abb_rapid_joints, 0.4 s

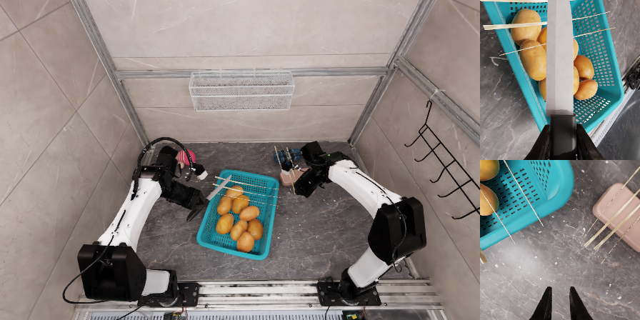R joints 18 95 78 -58 -7 -30, 335 -174 149, 20 20 -96, 75 -67 2, 18. L joints -3 78 68 -71 35 23, 250 193 205, 11 -59 -80, -52 -72 46, 24. Camera -133 54 883, 65 1 -76, 0 -100 -1
T_ROB_R: MoveAbsJ [17.6,95.4,78.1,-57.7,-6.6,-30.1], vmax, fine, tool0;
T_ROB_R: g_MoveTo 18.2;
T_ROB_L: MoveAbsJ [-2.9,77.9,68.4,-70.7,35.2,23.3], vmax, fine, tool0;
T_ROB_L: g_MoveTo 23.6;

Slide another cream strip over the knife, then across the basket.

T_ROB_R: MoveAbsJ [6.5,91.0,67.4,-38.5,-10.9,-22.1], vmax, fine, tool0;
T_ROB_R: g_MoveTo 18.5;
T_ROB_L: g_MoveTo 0.0;
